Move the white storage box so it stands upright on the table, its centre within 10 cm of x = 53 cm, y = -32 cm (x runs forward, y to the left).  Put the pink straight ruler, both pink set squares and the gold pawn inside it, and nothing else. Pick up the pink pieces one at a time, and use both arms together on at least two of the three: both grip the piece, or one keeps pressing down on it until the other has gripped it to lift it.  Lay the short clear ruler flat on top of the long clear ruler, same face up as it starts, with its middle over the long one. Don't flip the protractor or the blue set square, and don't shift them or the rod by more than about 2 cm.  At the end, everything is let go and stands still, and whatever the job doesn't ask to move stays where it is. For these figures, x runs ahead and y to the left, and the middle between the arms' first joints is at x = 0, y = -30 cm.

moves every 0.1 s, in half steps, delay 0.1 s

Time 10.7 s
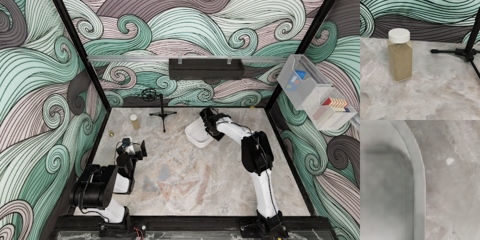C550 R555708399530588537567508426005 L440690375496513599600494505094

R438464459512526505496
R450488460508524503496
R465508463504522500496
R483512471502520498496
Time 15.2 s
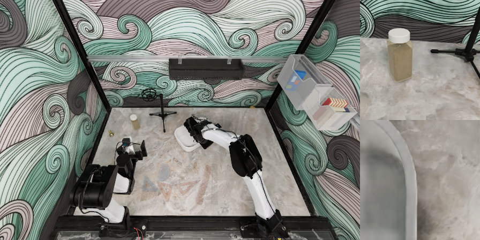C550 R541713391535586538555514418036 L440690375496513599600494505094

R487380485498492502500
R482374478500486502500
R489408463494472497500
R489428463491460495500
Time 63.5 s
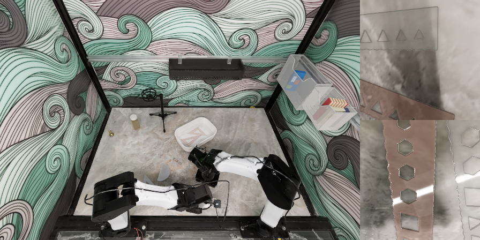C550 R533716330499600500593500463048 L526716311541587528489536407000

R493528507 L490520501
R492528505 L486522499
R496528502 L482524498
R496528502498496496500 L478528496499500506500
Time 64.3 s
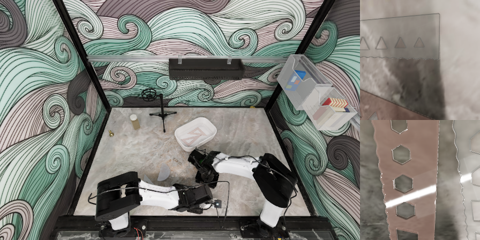C550 R533720330500600499593500463048 L527718311542586529489536407000

R498522500498496496500 L467532493497500510500
R498520500 L467532493497500510500
R498520502 L467532491497500512500
R498520502 L465532491497500512500
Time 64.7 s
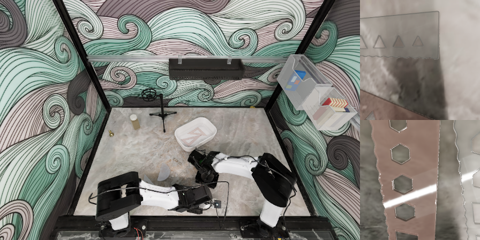C550 R533720330501600499593499463048 L527719311542586529489537407000

R498520500 L465530491495500512500
R498520502 L465530491495500512500
R498520502 L465530491495500512500
R498520500 L465530491495500512500
R498520500 L465532491495500512500
R498520502 L465532491495500512500
R498520502 L465532491495500512500
R498520502 L465532491495500512500
R498520500 L465530491495500512500
R498520500 L465530489495500514500
R498520502 L465530489495500514500
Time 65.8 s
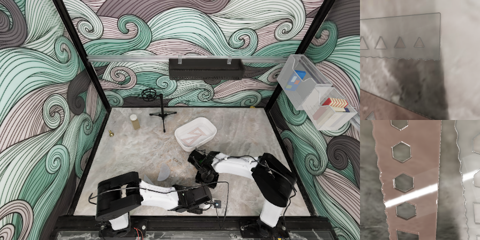C550 R533720330501600499593499463048 L527719311543585530490537408000

R498520500 L465530491495500514500
R498522500498496496495 L465530489495500514500
R498522502498496496495 L465530489495500514500
R498522500498496496495 L465530491495500514500
R500522500496496496495 L465530491495500514500
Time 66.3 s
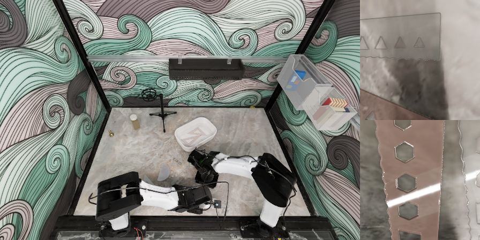C550 R533720330500600499593500464043 L527719311543585530490537408000

R500522500496496496495 L465530489495500514500
R502522500496496496495 L465530489495500514500
R502522498495498494495 L463530489495500514500
R502522498495498494495 L465530491495500514500
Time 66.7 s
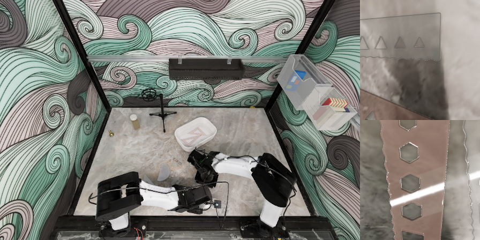C550 R532720330500600500593500464037 L527719311543585530490537408000

R504522498495498494495 L465530489495500514500
R504524498495498494495 L465530489495500514500
R504524498495498494495 L463530489493500515500
R504524498495498494495 L463530491493500515500
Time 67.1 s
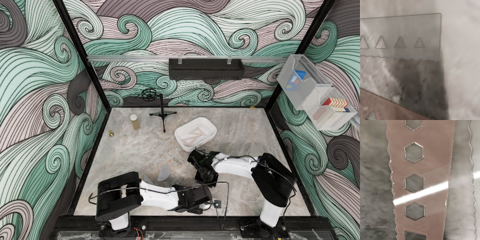C550 R532720330500600500593500464031 L527719311543585530490537408000

R504524498495498494495 L463530489495500514500
R504524498495498494495 L465530489495500514500
R504524498495498494508 L465530489495500514500
R504524498495498494500 L463530489493500515500
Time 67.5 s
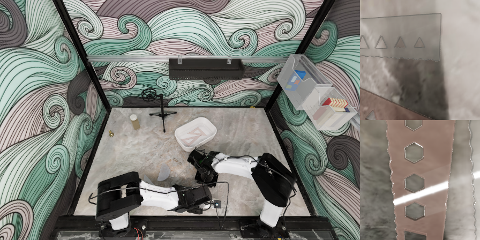C550 R532720330500600500593500464031 L527719311543585530490537408000

R504524498495498494500 L463530489493500515500
R504522498495498494500 L463530489495500514500
R504522498495498494500 L461500491495500514514
R504522498495498494500 L455470494495500514507
R504522498495498494500 L453444494493500517500
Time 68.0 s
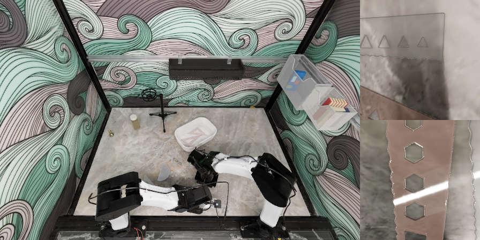C550 R532720330500600500593500464031 L526718312542585531490538408007

R504522498495498494500 L467446495495502510500
R502498498496498496500 L461444512496488500500
R500472500498498498500 L440456527496476496500
R500462500 L432466530494472497500
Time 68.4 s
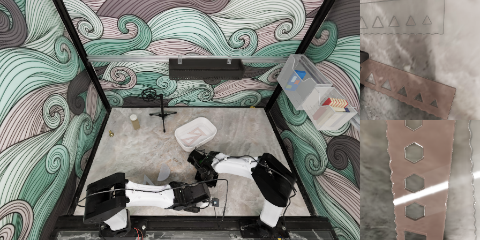C550 R533720330500600499593499464031 L522711312538587530491536407005

R495436507 L422474531494468497506
R491416513502500504500 L416482532494468497506
R493408515505500506500 L414486532494468497500
R494404525507508509500 L415482534496468496500
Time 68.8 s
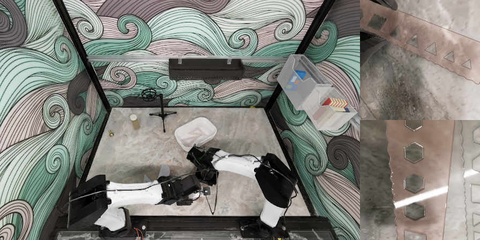C550 R532713330501600498593498464031 L511706318536586535508535407010

R499408532507516509500 L421480533495468494500
R500410544509522511500 L418482531495468494500
R496424563509524513500 L418484531495466494507
R493438575511524515500 L418486529493468495507
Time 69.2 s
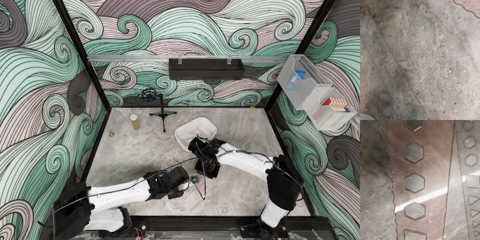C550 R531701335497600502591504458031 L500702325533585541527534410011

R490450585511524515500 L420486527493468495500
R489472561507518509500 L443492513494480497500
R486490564503516508500 L445494511494480497505
R484500572503516508500 L439494515493478495505
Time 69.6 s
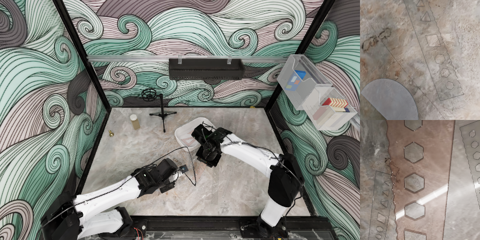C550 R530693347491599509585512449031 L489699331528584546542533415017

R480498592507518511500 L424490525493472493500
R484496574507516511500 L445492513495480494500
R481492576509516513500 L451494510493484495500
R475492583509516515500 L447496515493482495500
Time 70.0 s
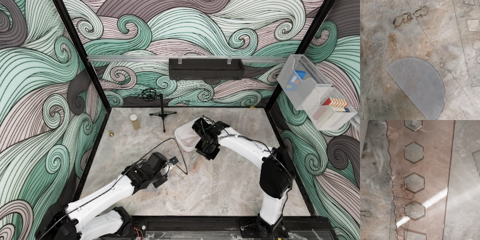C550 R530694357491599510580514442031 L480697337523584550556530423020

R471492601512520517500 L432492526495476492500
R477496580507516515500 L453490516497484494500
R479496578507516515500 L457488516499486494507
R475492583509516515500 L454486520497484494507
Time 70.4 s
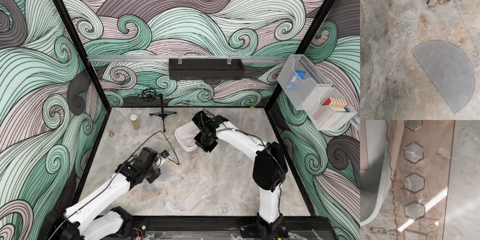C550 R529694368488598515574519436031 L470697341518584551568527431022

R471492599512518519500 L441482531499478492500
R479496578509514515500 L460482524501486492500
R481498578507516515500 L464480527501488492500
R477494584507518515500 L459480532501484492500
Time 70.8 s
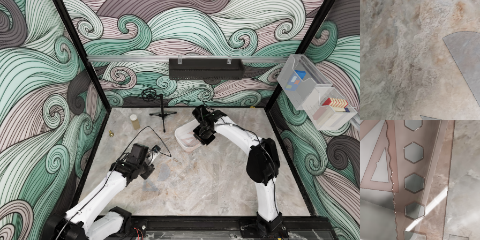C550 R527694379485597520568525431031 L461696345513585551577524441026

R473492601510520519500 L444478543501478490500
R482498574507516513500 L463478531503486492500
R488514563503514512500 L463480535503486492508
R486524566501516510500 L458480542503482492508
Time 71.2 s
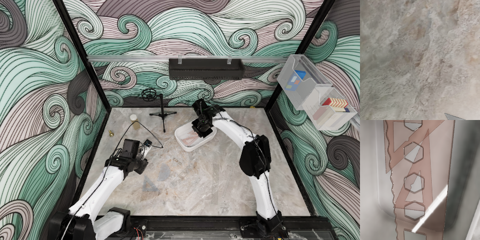C550 R525693391482595526560531426031 L452696350508586551585521452028

R481528576503516512500 L446478549505478490500
R489552555497512506500 L439478556507474489500
R497570528492508501500 L441478557507474489500
R497572514490504499500 L445478557507474489500
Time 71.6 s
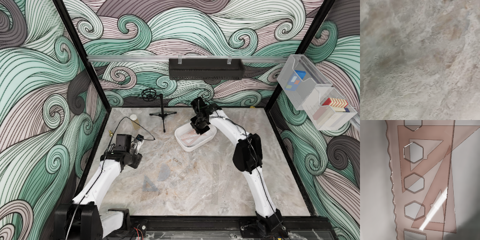C550 R523699400482595527555532423031 L443696356503586550592517465034

R495574512490502497500 L443478559507472489507
R493580513490500497500 L437478560509470489507
R493576513492500497500 L439480558509470489500
R495550510 L437480558509468489505
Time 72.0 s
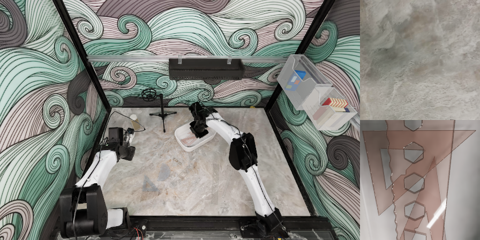C550 R523711400486597520555524420031 L432695364497587550597514480040

R493522515 L435480560507468489505
R493502517504500504500 L437480558507468489500
R494498519505500506500 L433482558507468489500
R493500517504500504500 L431484554505466490500
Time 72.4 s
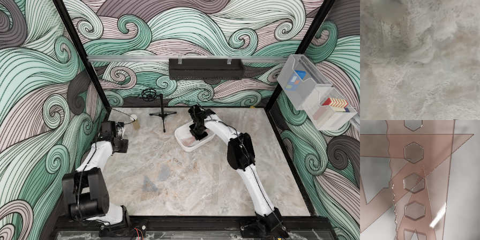C550 R524715399488598517555521420031 L422695372492587549599510498044

R491500515504500504500 L432484552505468491500
R491500515504502504500 L430488552505466491507
R493502517 L430492550503464492507
R495502516 L434494546501464492500
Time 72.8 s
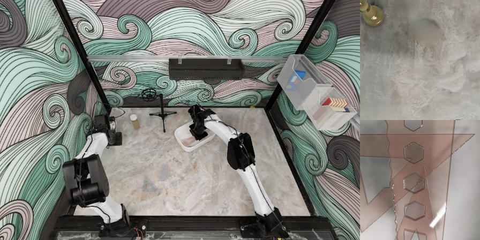C550 R523715399487598518555522420031 L411695381488586549599505514049

R495502516 L436504548499468492500
R495504514 L442510545499472494500
R495504514 L446516545497476494500
R495504514 L462512525498484496500
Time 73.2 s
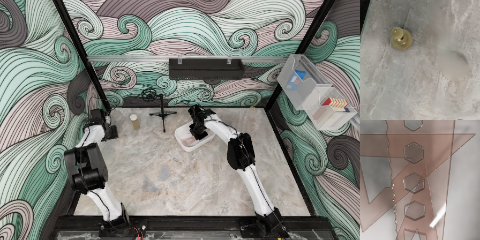C550 R523715399487598518555522419031 L402697390484587547596501529050

R495504514 L472510521500490498500
R495504514 L478510518500494500500
R495504514 L478512524
R495504514 L478512524
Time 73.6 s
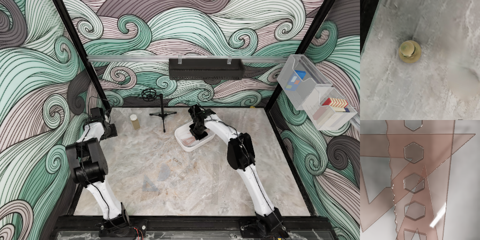C550 R523715399487598518555522419031 L399700394484588545594500534050

R495504514 L478508522
R495504514 L478500522
R495504514 L478496522504498504500
R495504514 L478498520
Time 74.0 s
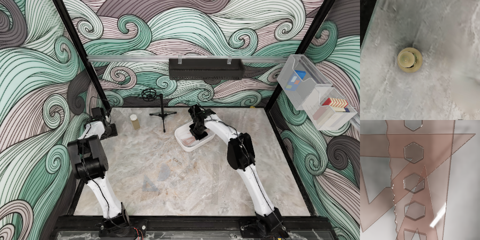C550 R523715399487598518555522419031 L398703397484588544594500534050

R495504512 L480500518
R497504508 L479500516
R497502506 L481496512
R498500504 L483492510
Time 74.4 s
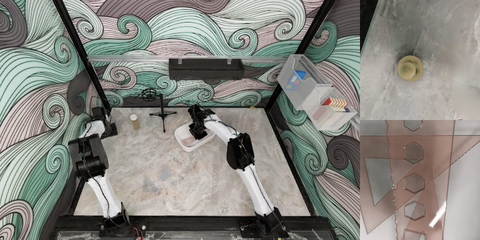C550 R523715400487597519555523420031 L397705399484588544594500534050

R498500504 L485490507
R498502504 L485490507
R498502504 L484490505
R498502504 L484490505
R498502504 L486490505
R498502504 L486490505
L486490505
L486490505
L486490505
L486492505
L490494505
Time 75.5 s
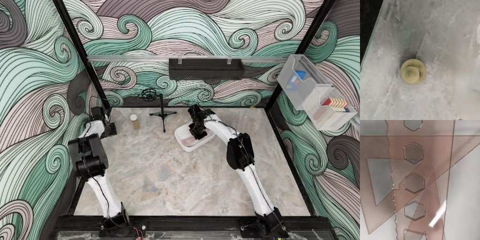C550 R523715401487597519555523420031 L396704399483588545594501535050

L496498502
hold
hold
hold
R500498500500500502514 L493512509
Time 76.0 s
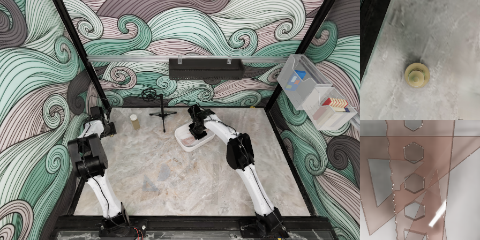C550 R522716401486597519555524420031 L395703400482587545594501535050

R500498500500500502513 L488524519
R500498500500500502508 L482536526
L482542528
R502498496 L486540525
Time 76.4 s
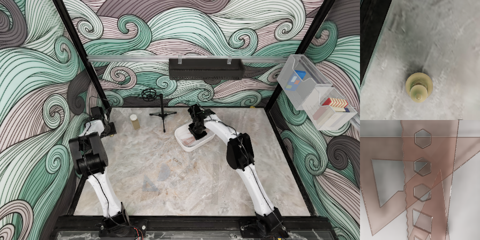C550 R522716402486597520554525420043 L393708403482588545593501536050

R501498494 L490534525
R507470487 L492524521
R510440479 L493516517
R514416473500498502500 L495512514
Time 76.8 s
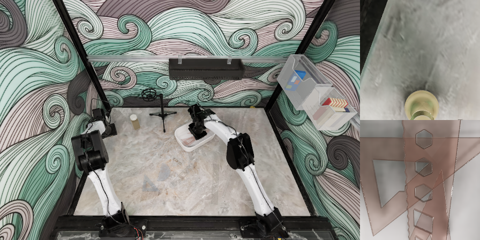C550 R522716401486597520554524420043 L392714406482588544593501536050

R515386471 L497510510
R513362469509498505500 L497510508
R513354469509500507500 L499510508
R501384444504496504500 L499508506
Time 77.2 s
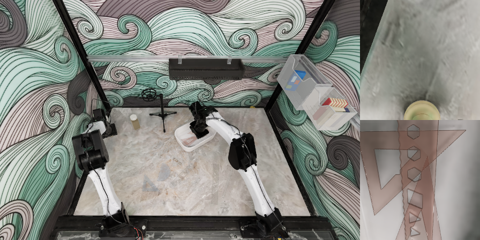C550 R524706399486597520554524420043 L391715407482587545593501536050

R491420420498494498500 L498504504
R486452409491492495500 L500502502
R475476400487490491500
R473488400489490491500
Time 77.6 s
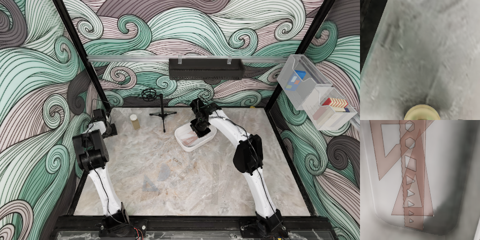C550 R523696391485597519556524421043 L391716408482587545593501536050

R479492399489492489500
R481488401491492489500 L500502502500502500495
R478480408495492490500 L500502502500502500495
R480482409495492490500 L500502502500500500495
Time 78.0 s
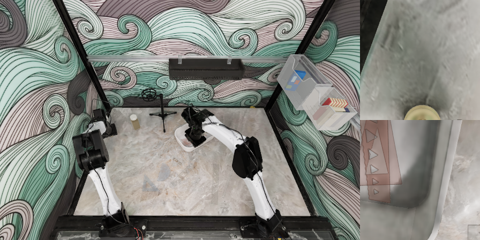C550 R517700376490599511562515423043 L391716408482587545594501535048

R482484407493494491505 L500502500500500498495
R484486407493494491505 L500502500500500498495
R486488407493494491500 L500502500500500498495
R488492405491494489500 L502502500500500498495
